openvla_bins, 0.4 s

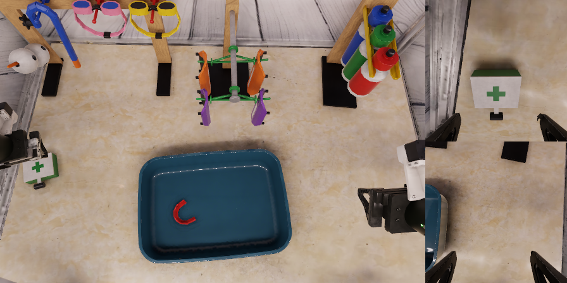R 327 96 535, -5 -20 98, 100 -7 3, 87. L -457 42 694, -1 30 95, 96 -26 9, 90. Camera 754, 0 -34 -94

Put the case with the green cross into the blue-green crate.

128 128 128 128 128 128 240 127 127 128 128 128 128 249
